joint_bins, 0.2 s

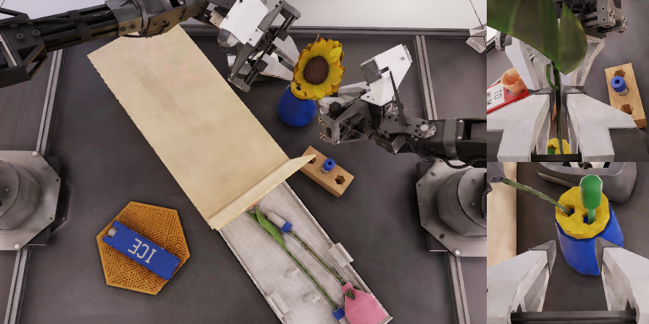R joints -13 -20 55 -80 30 114, 164 -163 159, 61 54 -58, 55 -81 -19, 30. L joints 34 28 -9 -75 58 121, 175 -105 223, -45 -82 -36, -75 56 -35, 5. Camera -148 -5 773, 30 0 -95, 1 -100 1

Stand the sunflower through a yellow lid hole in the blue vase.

128 128 128 128 128 128 128 127 131 140 116 122 157 0
